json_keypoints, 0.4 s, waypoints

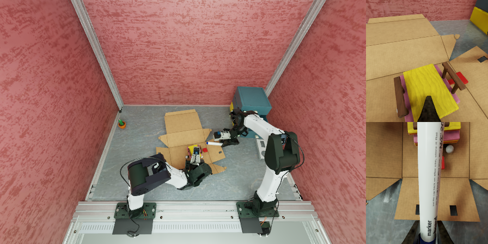R 329 -169 102, -11 42 -90, 98 21 -2, 20. L 270 -2 76, 93 -11 -35, -12 -99 1, 0. Camera -130 85 869, 64 -2 -77, -1 -100 2
{"right": {"points": [342.0, -219.9, 210.3, 309.1, -173.2, 102.9, 348.2, -165.0, 102.0]}, "left": {"points": [158.4, 11.1, 118.5, 268.7, -12.4, 76.2, 271.0, 7.5, 76.1]}}

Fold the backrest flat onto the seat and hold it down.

{"right": {"points": [343.0, -221.9, 218.0, 319.0, -170.7, 111.2, 348.0, -165.1, 111.4]}, "left": {"points": [154.8, 7.6, 107.9, 267.8, -8.5, 69.4, 268.9, 11.5, 69.6]}}
